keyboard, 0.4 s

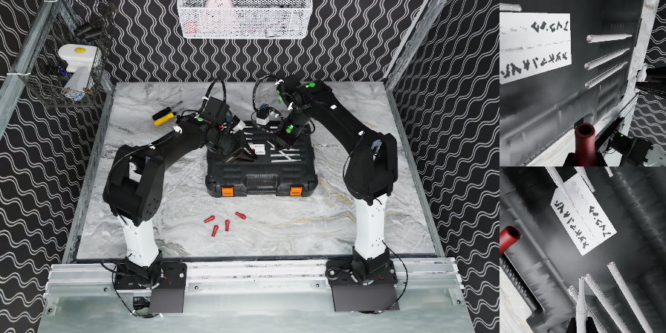R 102 806 512, -31 95 -8, 54 24 81, 5. L 19 810 480, 76 65 -2, 65 -76 5, 10. Camera 944, 1 88 48, 100 -2 0

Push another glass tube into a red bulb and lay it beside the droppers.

R> a10 r3 w18 k7 e13 j7 x5 L> d3 w9 x10
